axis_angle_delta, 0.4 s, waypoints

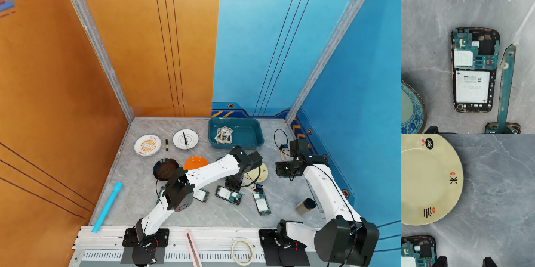R 260 -326 144, 34 -1 -94, 1 -100 1, 27. L 198 -90 115, 1 -2 -100, -93 37 -2, 47. Camera -125 64 874, 65 0 -76, 1 -100 0

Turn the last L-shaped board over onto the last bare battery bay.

right position: -0.4 0.1 -0.3; rotation: 0.33 0.91 -0.26 1.3; gripper: 2.7
left position: -0.3 0.9 -0.3; rotation: 0.95 0.31 -0.08 3.1; gripper: 4.0
